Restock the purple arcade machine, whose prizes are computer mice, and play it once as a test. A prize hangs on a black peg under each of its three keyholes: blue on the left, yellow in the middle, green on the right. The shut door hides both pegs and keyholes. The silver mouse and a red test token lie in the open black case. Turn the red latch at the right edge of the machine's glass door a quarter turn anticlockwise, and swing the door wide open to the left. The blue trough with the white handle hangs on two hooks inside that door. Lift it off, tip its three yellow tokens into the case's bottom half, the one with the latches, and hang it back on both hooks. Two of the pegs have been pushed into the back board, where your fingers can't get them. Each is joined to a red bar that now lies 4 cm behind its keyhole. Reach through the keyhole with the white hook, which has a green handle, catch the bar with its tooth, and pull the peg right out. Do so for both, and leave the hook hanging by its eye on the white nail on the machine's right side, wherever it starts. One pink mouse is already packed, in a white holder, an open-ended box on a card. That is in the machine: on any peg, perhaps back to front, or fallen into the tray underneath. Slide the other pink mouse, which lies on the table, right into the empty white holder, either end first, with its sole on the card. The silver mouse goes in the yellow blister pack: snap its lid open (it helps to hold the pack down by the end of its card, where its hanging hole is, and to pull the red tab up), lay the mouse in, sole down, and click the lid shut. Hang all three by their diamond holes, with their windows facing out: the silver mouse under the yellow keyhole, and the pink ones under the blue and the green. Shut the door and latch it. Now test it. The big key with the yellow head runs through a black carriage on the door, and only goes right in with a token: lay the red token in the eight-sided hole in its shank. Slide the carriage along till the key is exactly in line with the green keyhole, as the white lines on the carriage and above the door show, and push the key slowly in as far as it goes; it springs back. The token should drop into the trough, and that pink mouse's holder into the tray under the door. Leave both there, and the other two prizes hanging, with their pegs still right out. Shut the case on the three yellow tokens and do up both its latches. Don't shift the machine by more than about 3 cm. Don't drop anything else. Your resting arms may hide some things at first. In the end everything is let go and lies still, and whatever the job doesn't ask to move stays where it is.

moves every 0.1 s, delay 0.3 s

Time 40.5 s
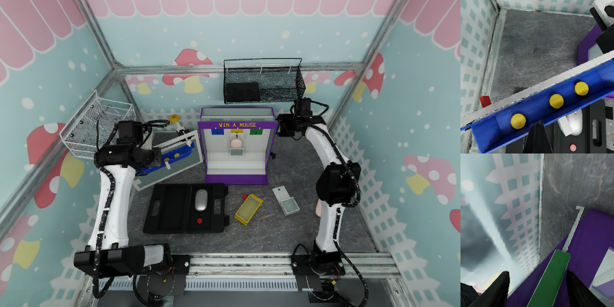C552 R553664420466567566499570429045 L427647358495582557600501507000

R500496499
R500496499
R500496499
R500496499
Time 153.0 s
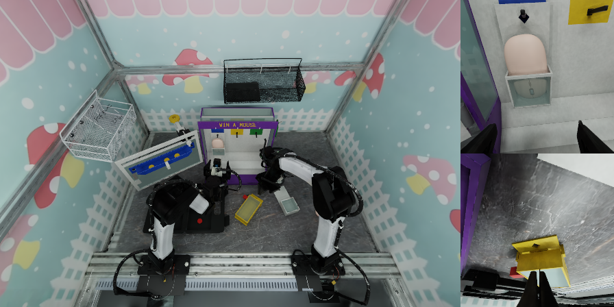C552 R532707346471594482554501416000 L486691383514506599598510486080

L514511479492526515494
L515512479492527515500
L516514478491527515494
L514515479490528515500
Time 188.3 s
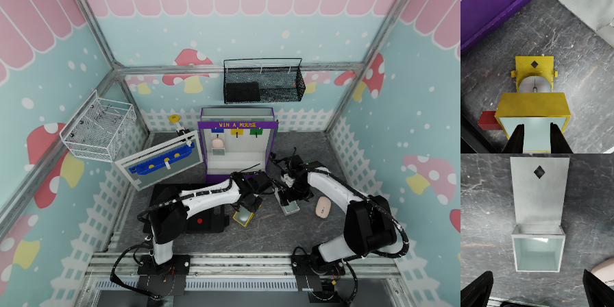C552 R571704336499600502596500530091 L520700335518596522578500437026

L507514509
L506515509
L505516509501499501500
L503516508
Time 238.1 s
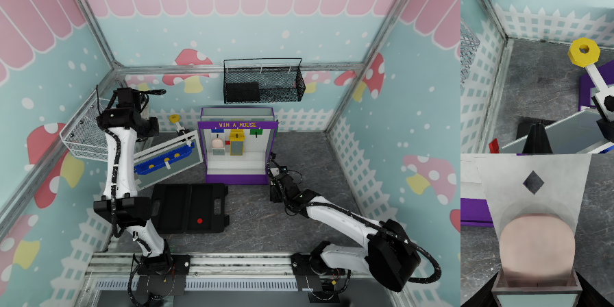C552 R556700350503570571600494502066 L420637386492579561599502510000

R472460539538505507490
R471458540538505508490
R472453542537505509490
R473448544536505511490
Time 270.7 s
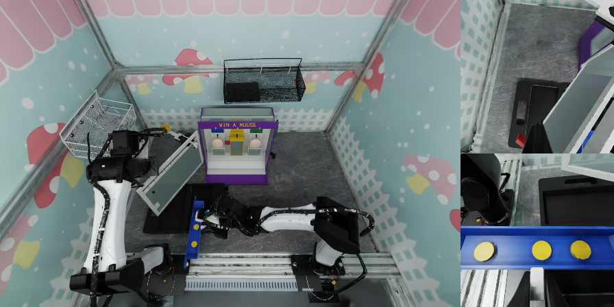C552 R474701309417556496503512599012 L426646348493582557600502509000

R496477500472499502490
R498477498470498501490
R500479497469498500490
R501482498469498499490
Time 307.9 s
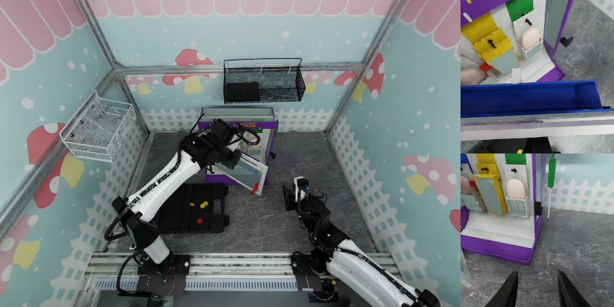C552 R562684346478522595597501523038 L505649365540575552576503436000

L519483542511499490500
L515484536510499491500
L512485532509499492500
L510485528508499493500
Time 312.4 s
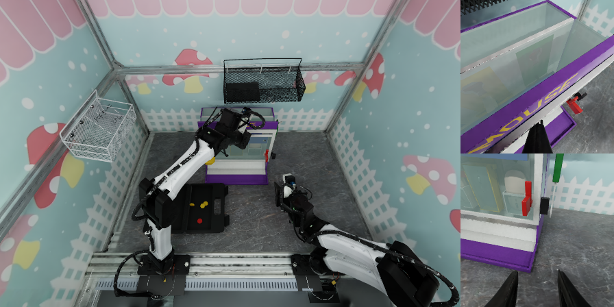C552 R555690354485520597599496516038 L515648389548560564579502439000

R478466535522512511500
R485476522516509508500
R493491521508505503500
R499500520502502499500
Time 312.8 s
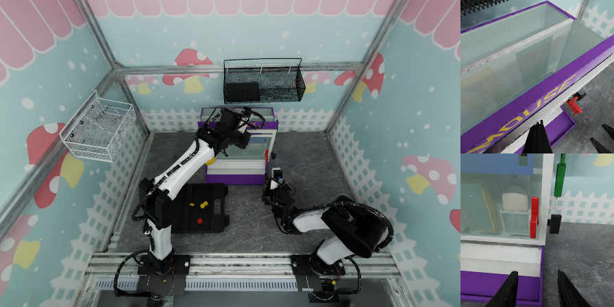C552 R545688369497503600600500503038 L515648389548560564579502439000

R498508525498500497500
R498514522496499495500
R496516518495498495500
R496516515495498495500
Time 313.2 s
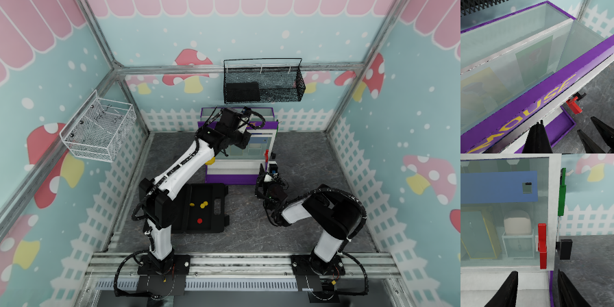C552 R543685376502495600600504498038 L515648389548560564579502439000

R497514513496498496500
R497514511496498496500
R500510511497499497500
R502506513498500498500
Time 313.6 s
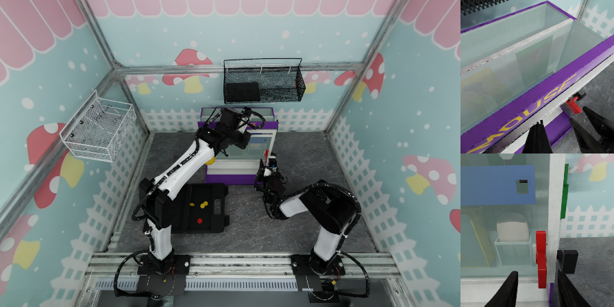C552 R543685382502496600600503498038 L515648389548560564579502439000

R502506510
R500509505498500498500 L499507500
R497513501497499497500 L499511500497499502500
R497513500497499497500 L499511500497500502500
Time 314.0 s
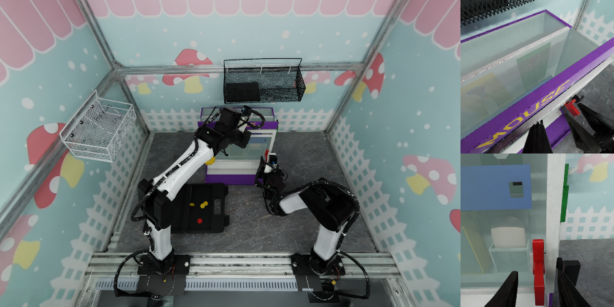C552 R544684386503495600600504497038 L516645389550556566579502438000

R497511500497499497500 L499511500497500502500
R497511500497499497500 L499511500497500502500
R497510500497499498500 L499511500497500502500
R498508500 L499511500497500502500
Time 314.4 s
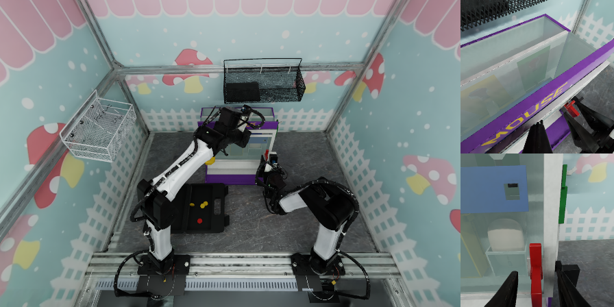C552 R544685386503496600600503497038 L516644389550556566579502438000

R499504500 L499510500497500502500
L499510500497500502500
L499510500497500502500
L499510500497500502500
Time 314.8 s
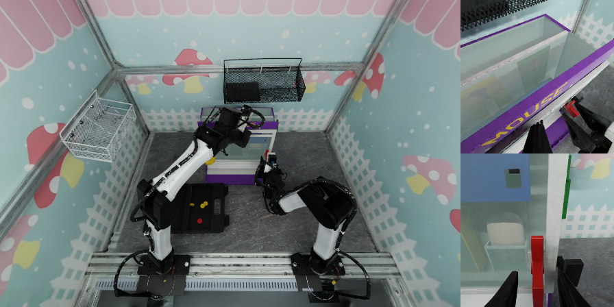C552 R544687386502498600600501498038 L516644389550556566579502438000

L499508500
L500505500
hold
hold
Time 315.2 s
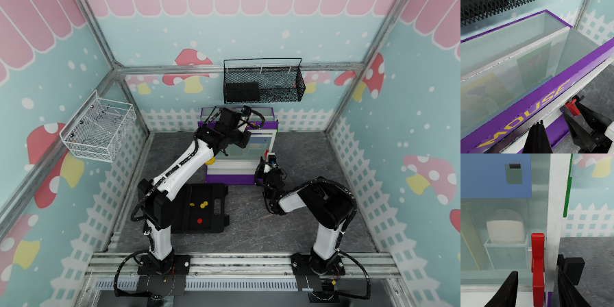C552 R544687386502499600600501498038 L516646389549558565579502438000

L500496500
L501495499
L501495499
L501496499
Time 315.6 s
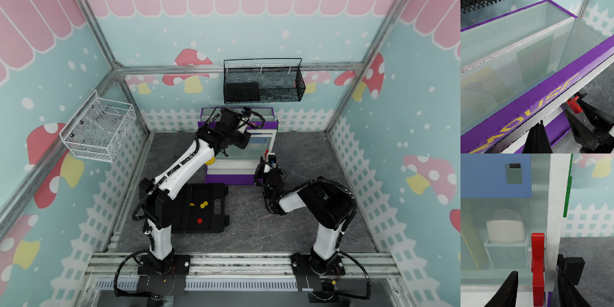C552 R544687386502499600600501498038 L515648389548560564579502439000

L501496499
L501496499
L501496499
L501496499
L501496499
R500499500501500500462 L501496499
R500499500501500500462 L501496500
R500499500501500500484 L501496500
R499499500501499500492 L501496500
R499499500501500500492 L501496500
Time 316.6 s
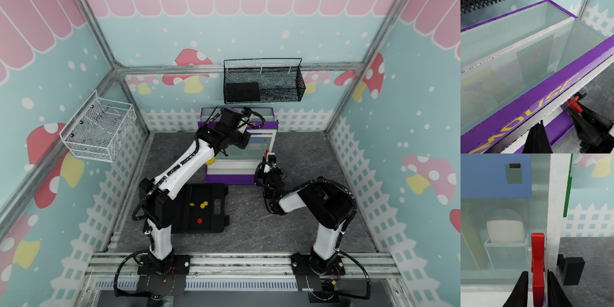C552 R544688386503499600600501497009 L515648389548560564579502439000

R499499500501499500492 L501496500
R499499500501499516492 L501496500
R500499500501500531492 L501497500
R499499500501499544492 L501497500
R500499500500500551492 L500498500
R500499500500500555492 L500498500
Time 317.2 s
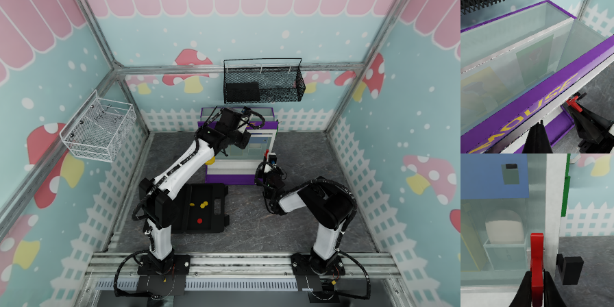C552 R544688386503499600600510498009 L515648389548560564579502438000

R500499500500500557492 L500498500
R501499500500500557492 L500498500
R502500500500501557492 L500498500
R502500500499501557492 L500498500
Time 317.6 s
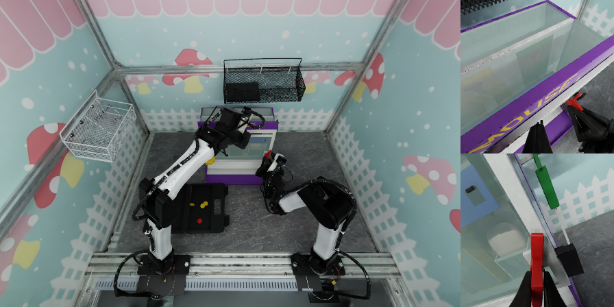C552 R541688386502499600584555498009 L515648389548560564579502438000

R502500500499501557492 L500498500
R503501500499501557492 L500498500
R502501500499501557492 L501498500
R502502500499501541492 L500498500
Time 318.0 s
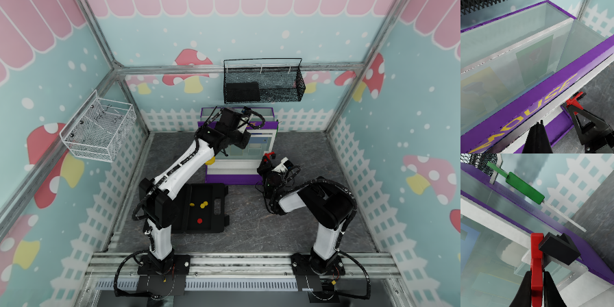C552 R538686386503500600543590499009 L515648389548560564579502438000

R502502500499501526492
R503503500499501513492
R503503500499501506492
R502503500499501505534
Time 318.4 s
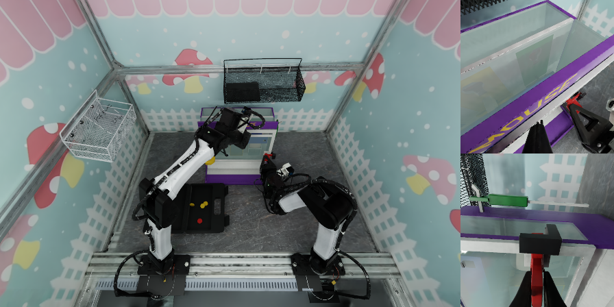C552 R537684386503500600503600500009 L515648389548560564579502438000

R502503500499501505534
R502503500499501503525 L499506500
R502503500 L498509500498499502500
R501503500 L498509500498499502500
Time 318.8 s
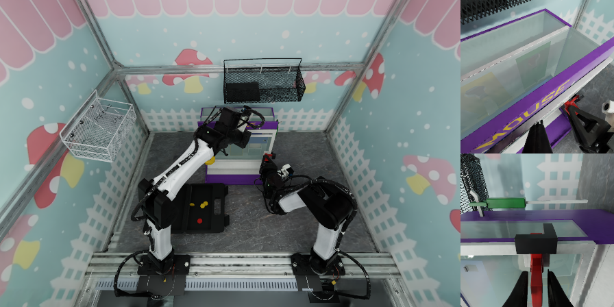C552 R537684386503500600496600500029 L516645389550558565578501438000

R501502500499501497500 L498509500498499502500
R501502500499501497500 L498509500498499502500
R503498487500502498500 L498508500
R504495476502503499500 L498507500
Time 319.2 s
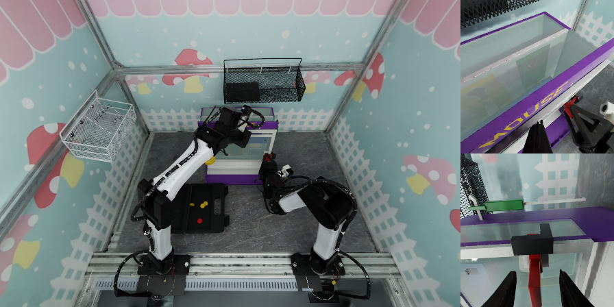C552 R537684386503501600493600499042 L516645389550557565578501438000

R506493473502503500500 L499507500
R504491472503502501500 L499507500
R504489476503501501500 L499506500
R504492477 L499506500
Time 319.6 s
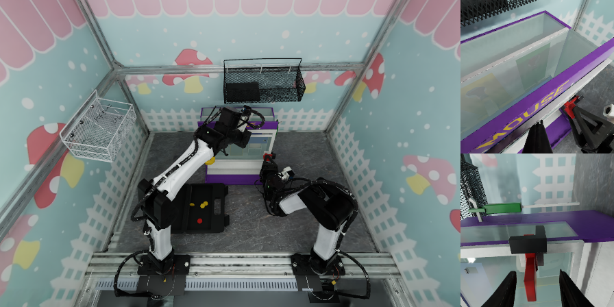C552 R538685382506503600495600498042 L516645389550557565579502438000

R503494480 L499506500
R501496483 L499505500
R499497486501499500500 L499505500
R498498487 L500504500
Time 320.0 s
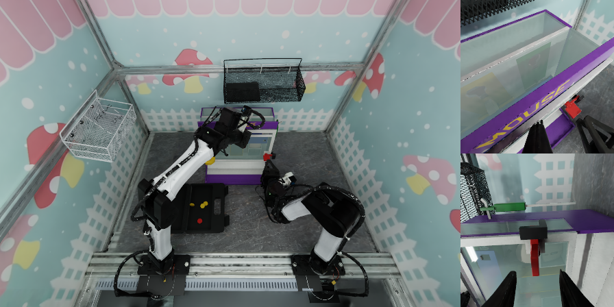C552 R539684376507501600494600499042 L516646389549558565579502438000

R498498487501498499500 L501503500
R498499487 L501503500
R499499488500498499500 L502503500
R499496491 L502502500
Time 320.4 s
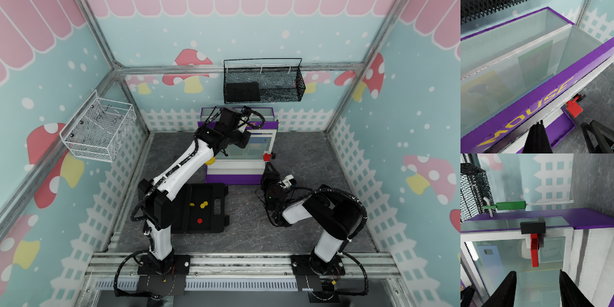C552 R538684373506502600494600499042 L515646389548558565579502439000

R500495493 L502502500
R500498494 L502502500
R500500495
R500501495
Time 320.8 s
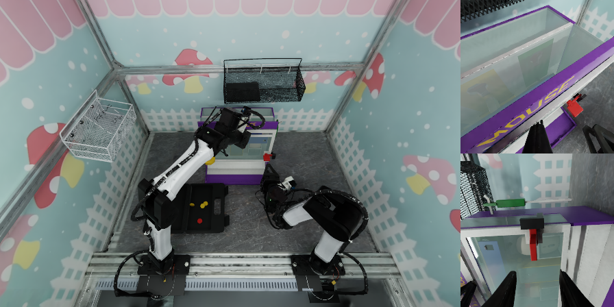C552 R538684371506502600494600499042 L515647389548559565579503439000

R500500496
R500500497
hold
hold
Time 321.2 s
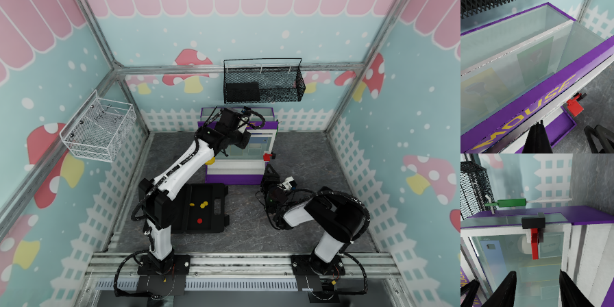C552 R538684370505502600494600499042 L515647389548559565579502439000

hold
hold
R496500497501496496500 L499488490
R492500493502492491500 L498477479500498500500
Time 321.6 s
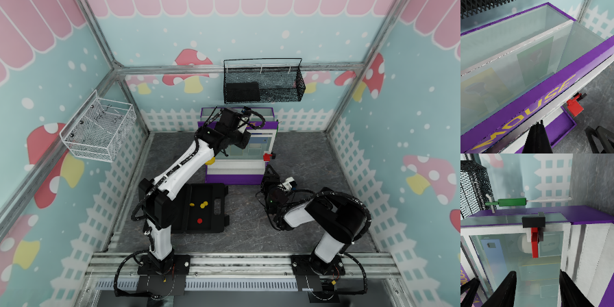C552 R538684370505502600495600499042 L515647389548559565579502439000

R490499491503490489500 L497470472
R485497489504487487500 L489461465505494498514
R482495488505484486500 L483454459510491496510
R484494491504487490500 L480459465510491495507
R484494492505487490500 L476463469512488494513
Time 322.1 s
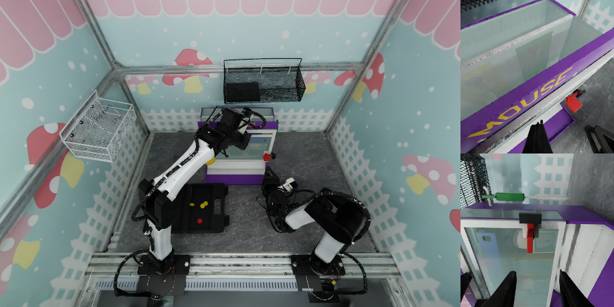C552 R537687367499502600506600498042 L515646385546561564580503440002

R483495491505487490500 L474474471512486494514
R483497490504486489500 L471485470510485496509
R483498490504486488500 L471482467510484495517
R482497490505486489500 L471478466511483493517
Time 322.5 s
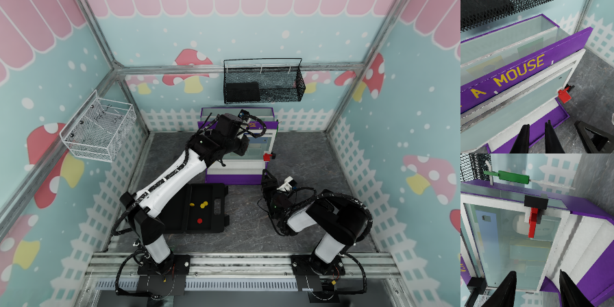C552 R534687364489501599517598501042 L511639375543556571583505445020

R483499489504486488500 L469480465511483493509
R482501488504486488500 L467482464510483493519
R482500488505485488500 L466483464510482493519
R483501489504486488500 L468485466510483493511
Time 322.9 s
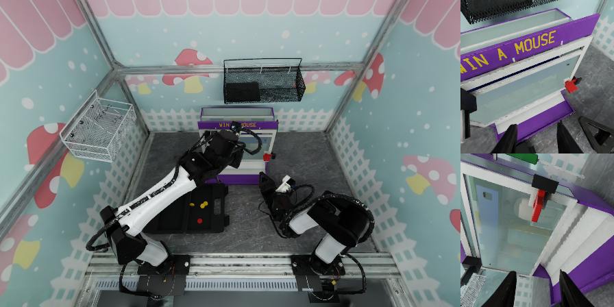C552 R531689361477502597529595505042 L503640364535551579589507456040

R483502488504485487500 L465490467509483494511
R483502488505485487500 L461494469509483494511
R484504489504486487500 L461496472509485494506
R484507488504486486496 L460502473509486494500
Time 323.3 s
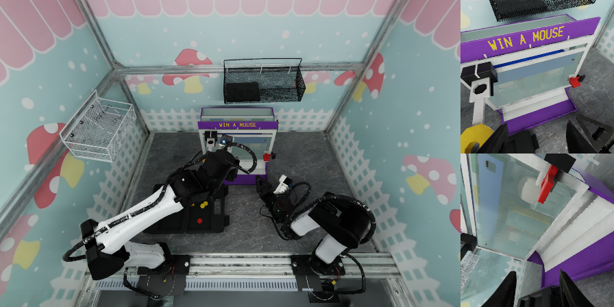C552 R528690357464503593542590513042 L496639350526543587595507468064

R484507487504485486500 L460508475509486494500
R486506488504486488500 L466509479508488495500
R484508487504485486500 L472508491506489497500
R483509486505483485500 L476507502504490498500
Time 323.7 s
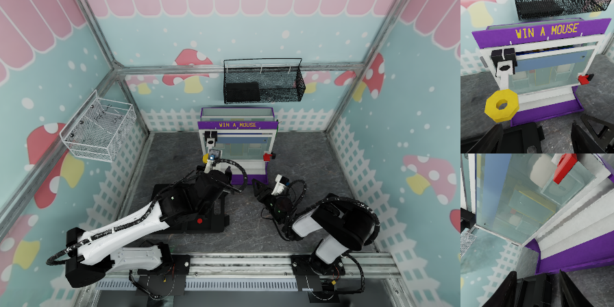C552 R524692354454506588551583521039 L487642341519536591597505478069

R482510484505481483500 L483504504503493498500
R482511483505480482500 L486500503502495498500
R483512483505480481500 L490494500503497497500
R483513483506480481500 L491492499503497498500
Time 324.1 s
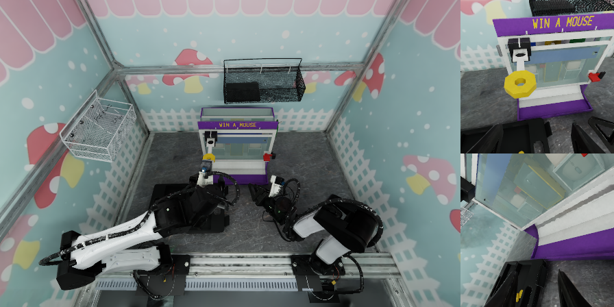C552 R521695350442511581559574532039 L481648340512534593599506485069

R483514484506480481500 L492493499502498498500
R483512485506480482500 L492494499502498499500
R483509486506480482500 L492495499
R483506487507480483500 L494497499
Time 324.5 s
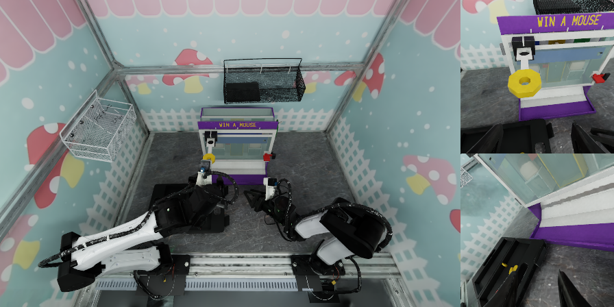C552 R518699344431520569565560547039 L481647340512533594599504486069

R484506487507480483500 L497500500
R485509486506480482500
R487509485505480482500 L500502500
R487508485505480482500 L500502500
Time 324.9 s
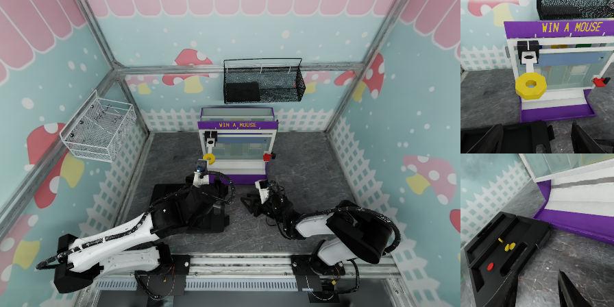C552 R515703340424531557564545562039 L479646340511531595599502488069

R488508484505480483500
R488508484505482485500
R490507485504484488500
R492503490502489493500
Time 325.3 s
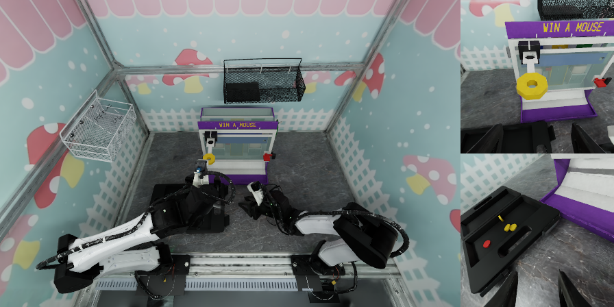C552 R514705337422541547560532573039 L479646340511531595599503488069

R492499493502491495500
R491496494502491496500
R489495494503491495500
R489495494503490495500
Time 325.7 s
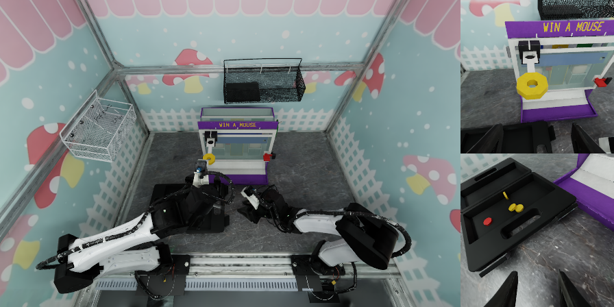C552 R513709333423552537553521582039 L479646340511531595599503488069

R490495495503491496500
R492495497502494498500
R493494499501496500500
R493493500500498502500
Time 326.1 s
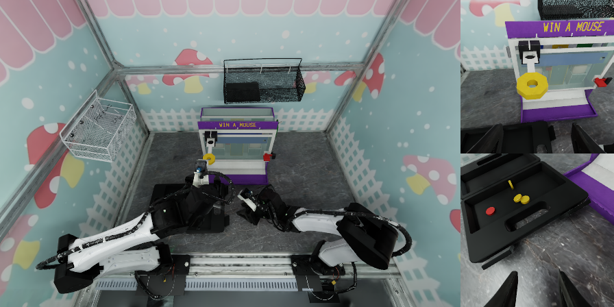C552 R512710331424557532548515587039 L479646340511531595599503488069

R492491502500499503500
R492490503500499503500
R492491502500499503500
R495494501
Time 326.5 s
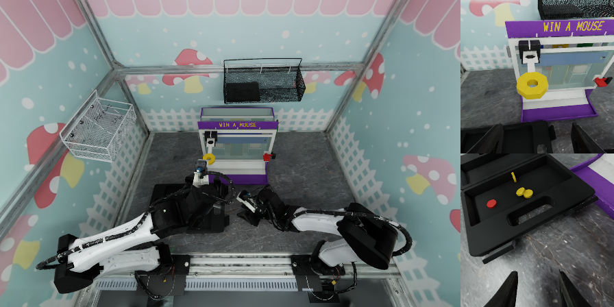C552 R512711330425559531546513588039 L479646340511531595599503488069

R498499499
hold
hold
hold
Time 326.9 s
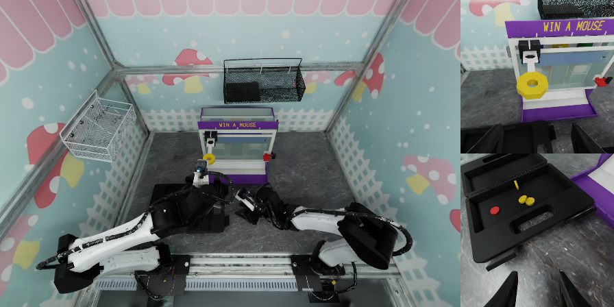C552 R511708331423557530545513589039 L479646340511531595599503488069

L506497511
L511494522499499499500
L511492531500497498500
L510486532501497496500
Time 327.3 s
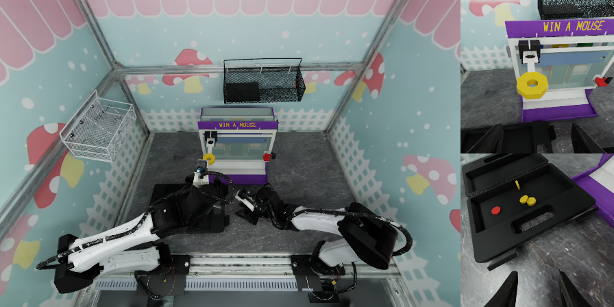C552 R510708331423557530544514589039 L479646340510531594599503488069

L507483521503499494500
L506482517504500493500
L507484516504500494500
L506485514503500495500
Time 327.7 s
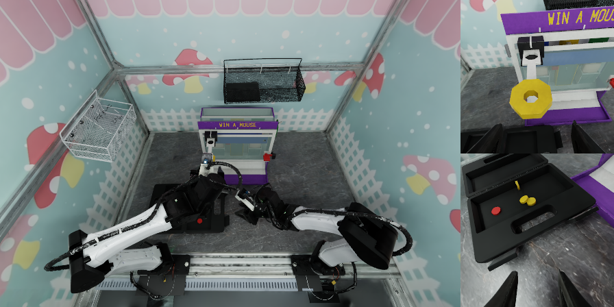C552 R510708331423557530545514588039 L480649350503535594600508494069

L507489512503501496500
L506489510503502495500
L505491510503501495500
L505493508502501496500
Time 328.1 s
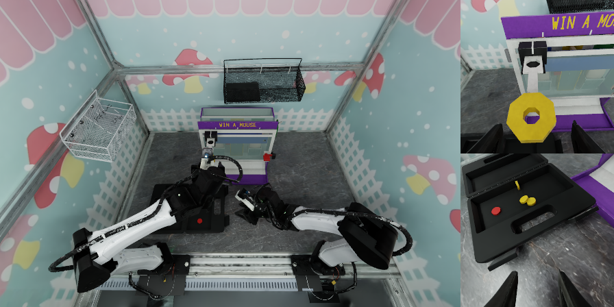C552 R510708331423557530545514588039 L480649354502535594600508495069

L504494506502500497500
L500493506503499496500
L497492507503498496500
L496493507503498496500
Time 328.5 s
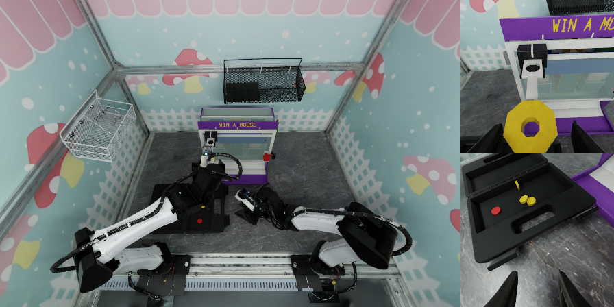C552 R510708331423557530545514588039 L480650356502535594600507495069

L499495505502499496500
L502495503502500497500
L503495501502501497500
L503495501502501497500
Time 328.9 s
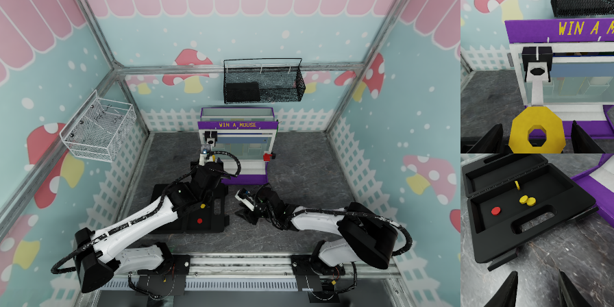C552 R510708331423557530545514588039 L478649358500534594600505498069

L503495501502501497500
L503495501502501497500
L502495501
L501497500
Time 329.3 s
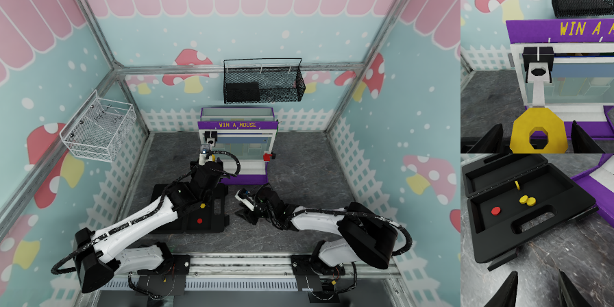C552 R510708331423557530545514588039 L479649358500534594600505498069

L500498500
hold
hold
L499498500
